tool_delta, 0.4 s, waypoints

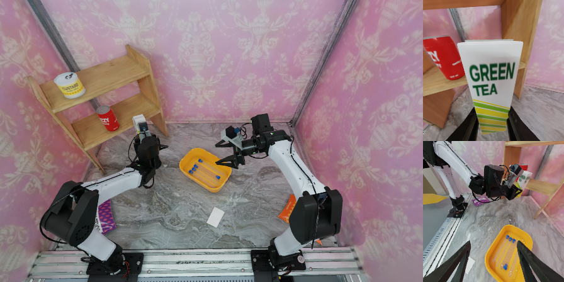R 26 586 421, -94 34 -1, -1 0 100, 75. L -301 643 563, -44 13 89, 90 12 42, 39. Camera 870, 0 77 64, 100 0 0

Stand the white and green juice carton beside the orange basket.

R500500500500500500501 L504564403414510500487
